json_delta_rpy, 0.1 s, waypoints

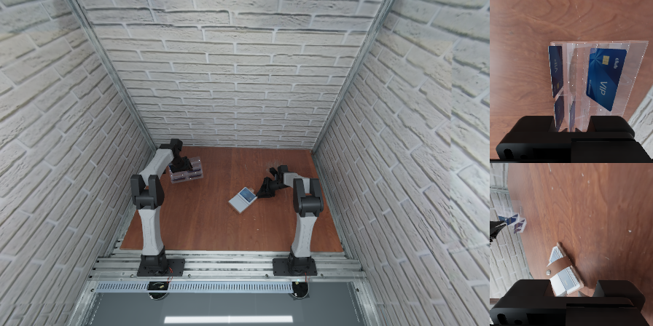R 356 -155 33, 10 76 -64, -12 -63 -77, 19. L 510 248 91, 22 -2 -97, 95 24 21, 13. Camera -118 -52 935, 62 -2 -78, -1 -100 2

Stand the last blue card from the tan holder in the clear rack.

{"right": {"position": {"x": 0.1, "y": 2.2, "z": 0.0}, "rotation": {"roll": -0.1, "pitch": 0.0, "yaw": -0.1}, "grip": 0.27}, "left": {"position": {"x": -25.4, "y": -25.9, "z": 20.7}, "rotation": {"roll": 0.0, "pitch": -3.4, "yaw": -2.1}}}
